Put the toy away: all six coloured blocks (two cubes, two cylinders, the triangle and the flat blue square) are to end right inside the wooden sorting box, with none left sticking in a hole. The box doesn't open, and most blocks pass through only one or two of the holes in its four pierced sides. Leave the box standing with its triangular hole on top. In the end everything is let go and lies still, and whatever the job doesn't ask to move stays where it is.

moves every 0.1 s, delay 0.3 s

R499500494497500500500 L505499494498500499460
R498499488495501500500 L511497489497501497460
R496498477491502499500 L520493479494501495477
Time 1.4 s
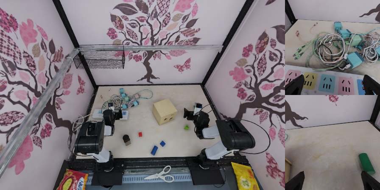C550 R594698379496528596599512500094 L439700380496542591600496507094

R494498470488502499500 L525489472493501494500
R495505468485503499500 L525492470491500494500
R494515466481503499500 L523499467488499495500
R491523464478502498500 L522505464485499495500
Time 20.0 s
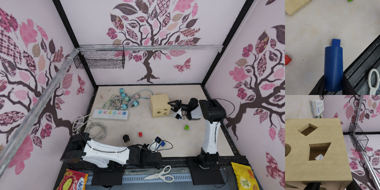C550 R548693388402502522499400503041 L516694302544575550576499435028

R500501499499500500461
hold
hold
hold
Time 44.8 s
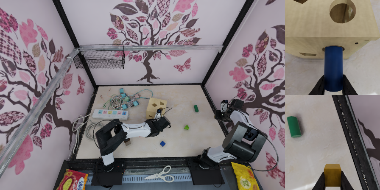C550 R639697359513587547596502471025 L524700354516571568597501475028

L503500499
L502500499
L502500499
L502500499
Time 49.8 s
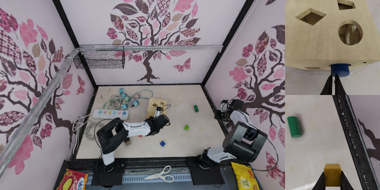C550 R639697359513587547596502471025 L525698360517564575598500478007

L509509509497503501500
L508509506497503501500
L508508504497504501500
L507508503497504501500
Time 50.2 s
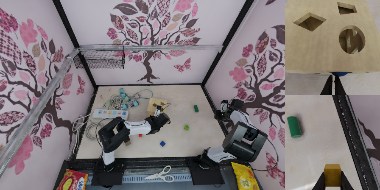C550 R639697359513587547596502471025 L525698363516564575598500479007

L507508503497503501500
L507508503497503501500
L506507503498502501500
L503506502
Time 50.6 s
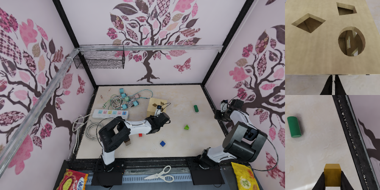C550 R639697359513587547596502471025 L526698363517564575598501478007

L501503500
hold
hold
hold
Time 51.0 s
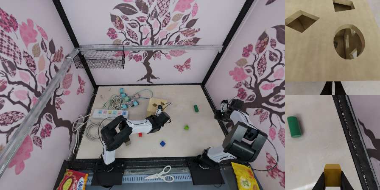C550 R639697359513587547596502471025 L527700364518566573597501476007

R492499502500498500490 L499498496
R483497504500495500490 L498497492
R470494506500491500490 L495496485
R460491506500488500490 L490495479499499500500
R457489504500488500490 L486494474498498500500
R455489501499487500490 L477494472496495500540
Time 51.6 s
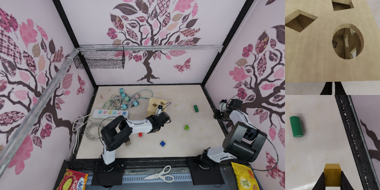C550 R637697361511587547596502474025 L527700364518566573597501476007

R454492500498487501490 L471495472494492500540
R454493499498487501490 L464499471492490500537
R467494497498491501490 L469502476493491501515
R467491498499491500490 L465505474492490502508
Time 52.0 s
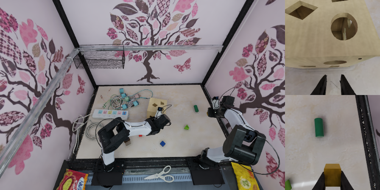C550 R624693365504586550599501489025 L526699358519568571597499476035

R465489500499490500490 L462508472490488502500
R457487503499487500490 L455510467488487503500
R468488501499491500490 L462508473490489502500
R470490500499492500490 L462509471490489502500
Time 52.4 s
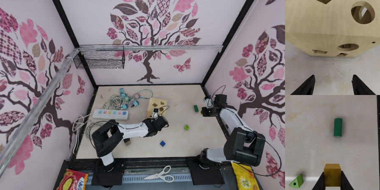C550 R614693366498587549600502501025 L520699353515571568598497482061

R467491500498491500490 L461511469489488503500
R459490501498489500490 L456512465487486504500
R470493501498492500490 L463510471490489503500
R471496500497493500490 L464512473490489504500
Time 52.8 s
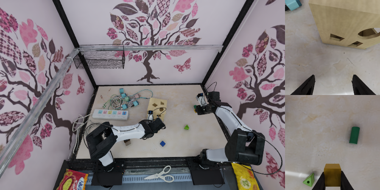C550 R600689369490587549598501518025 L510700346507578562600496494061

R469498500496492499490 L464515473491489504500
R461495502497490499490 L462516471490489505500
R470496501498493499490 L467514475492491505500
R472496501497494499490 L474512480494493504500
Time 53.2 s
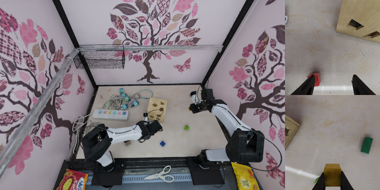C550 R590686371484586549596501529025 L503701341502582557600496504061

R470496501497493499490 L479512484496495504500
R462494503497491499490 L481513485496496504500
R472496501497494499490 L482511486497497504500
R473496501497494499490 L485508488497498503500
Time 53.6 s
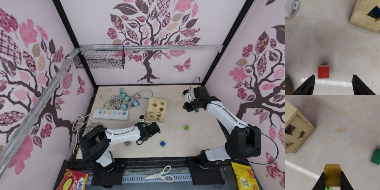C550 R578684373478586546591501541025 L497704336496586551599497512061

R471496501497494499490 L486506489498499503500
R462495502497492499490 L487505491498499503500
R471497500497494499490 L488504491498499503500
R472498500497495498490 L488504491498499503500
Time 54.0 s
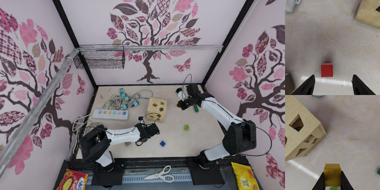C550 R565681376472586543585502552025 L495707335494587550599498515061

R470498501497495498490 L490503492498499503500
R462497503497493498490 L492502494
R471499501498495498490 L495501497
R473502500497496498490 L497501499
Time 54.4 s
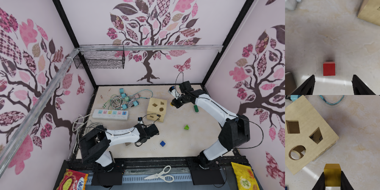C550 R554679378468586540580502560025 L494707334493587549599499515061

R472503501497496498490 L498500499
R465502504498495498490
R472504502498497498490
R478507500497498498490
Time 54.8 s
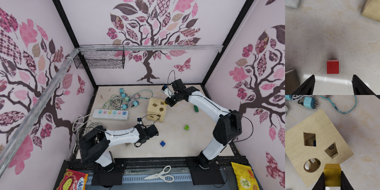C550 R542677380464586537574502568025 L493708333492587548599500516061

R483508500497499498490
R483508501498499498490
R485508499498499498490
R488507499
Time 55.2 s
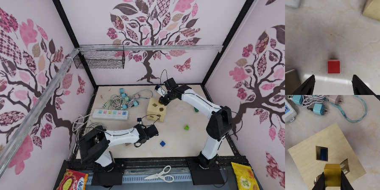C550 R532678381462586534569502572025 L492708332491587548599501516061

R491505500499500498490
R494504500
R495505500
R496507499
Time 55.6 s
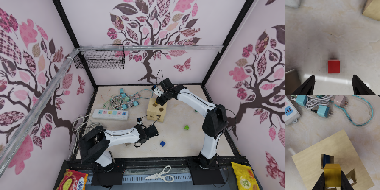C550 R526680382461586532566502575025 L492708332491587548599501516061

R495508500
R495508500499501498490
R496506501
R498503501
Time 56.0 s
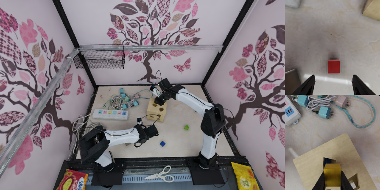C550 R524681382461587531566502576025 L492708332491587548599501516061

hold
hold
hold
R499502500 L500504501
